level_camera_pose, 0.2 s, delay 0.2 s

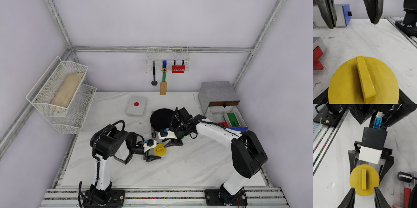R 55 767 366, -70 68 -20, -27 0 96, 31. L 26 854 358, 97 23 0, 0 -1 -100, 72. Camera 890, 1 76 65, 100 -1 0
R514692341430568480473500596031 L506713339597523500500499400072

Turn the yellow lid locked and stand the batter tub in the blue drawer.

R513691341429568480473500596032 L506713339597523499500499400061
